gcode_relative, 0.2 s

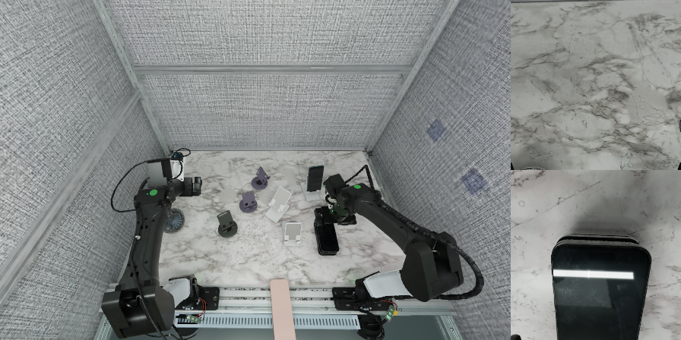R 249 -223 97, 12 1 -99, 4 -100 0, 98. L 338 329 247, 73 -5 -68, -6 -100 1, 98. Camera -127 67 876, 64 1 -77, 0 -100 -1

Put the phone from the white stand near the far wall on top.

T1 G91 G1 X12.6 Y-3.3 Z5.1 A0.7 B-6.9 C1.5 S98.4
T2 G91 G1 X0.0 Y0.0 Z0.0 A0.0 B0.0 C0.0 S98.2
